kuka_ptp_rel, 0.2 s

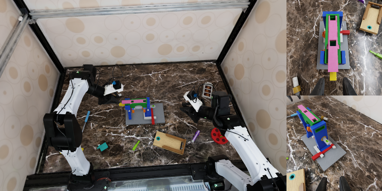R joints 6 55 41 -25 -36 -27, 272 -179 200, 56 65 -52, 76 -65 0, 18. L joints -6 107 94 -73 45 83, 348 149 189, -2 -71 -71, -100 2 1, 28. Camera -113 46 927, 54 -4 -84, -7 -100 0

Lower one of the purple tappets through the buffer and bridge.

R: GRIP(18.2)
L: GRIP(28.2)
